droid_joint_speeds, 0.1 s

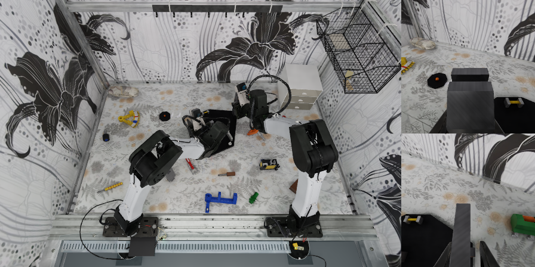R joints 17 116 69 16 -7 -4, 519 -120 107, 78 38 -50, 43 -90 0, 31. L joints -47 122 69 10 -66 -41, 429 82 100, 87 42 -25, 43 -90 0, 33. Camera -125 39 903, 52 1 -86, 0 -100 -1

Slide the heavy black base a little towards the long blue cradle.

[0.00, 0.00, 0.00, 0.00, 0.00, 0.00, 0.67, 0.01, -0.01, 0.00, 0.01, 0.01, 0.01, 0.62]
